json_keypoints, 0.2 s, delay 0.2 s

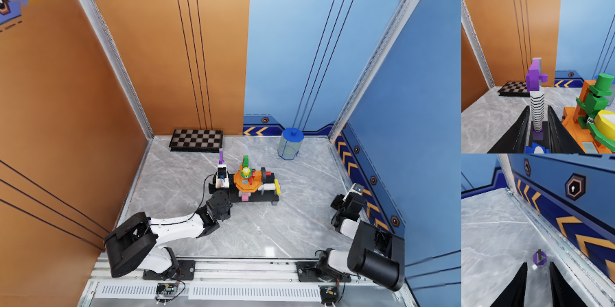R 287 -475 67, 71 -49 -51, -58 -82 -1, 33. L 316 96 252, 100 4 3, 4 -100 -3, 27. Camera -131 52 897, 64 1 -77, 1 -100 -1
{"right": {"points": [202.6, -416.1, 127.4, 302.6, -453.8, 66.9, 272.2, -496.8, 66.4]}, "left": {"points": [196.5, 91.3, 248.6, 317.4, 72.6, 251.1, 315.4, 119.9, 252.5]}}

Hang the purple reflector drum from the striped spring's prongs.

{"right": {"points": [218.5, -427.9, 120.5, 320.0, -464.1, 61.5, 290.3, -508.2, 61.4]}, "left": {"points": [182.3, 91.8, 246.9, 303.3, 73.4, 249.8, 301.0, 121.4, 250.4]}}
